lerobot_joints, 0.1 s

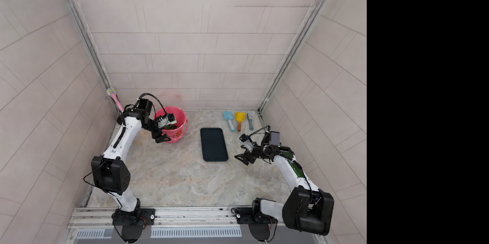R joints -11 71 48 -42 -39 -53, 286 -259 141, 45 54 -71, -76 64 1, 80. L joints -9 97 95 -67 36 61, 354 143 237, 19 -63 -76, 97 22 6, 88. Camera -127 66 892, 65 -1 -76, -1 -100 0
{"right_j1.pos": -11.5, "right_j2.pos": 71.0, "right_j3.pos": 48.5, "right_j4.pos": -42.5, "right_j5.pos": -39.0, "right_j6.pos": -52.9, "right_grip.pos": 86, "left_j1.pos": -9.2, "left_j2.pos": 96.9, "left_j3.pos": 95.4, "left_j4.pos": -67.1, "left_j5.pos": 36.2, "left_j6.pos": 61.0, "left_grip.pos": 95}

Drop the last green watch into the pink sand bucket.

{"right_j1.pos": -11.5, "right_j2.pos": 70.9, "right_j3.pos": 48.5, "right_j4.pos": -42.5, "right_j5.pos": -39.0, "right_j6.pos": -52.9, "right_grip.pos": 86, "left_j1.pos": -8.2, "left_j2.pos": 87.6, "left_j3.pos": 83.1, "left_j4.pos": -69.3, "left_j5.pos": 37.8, "left_j6.pos": 65.6, "left_grip.pos": 95}
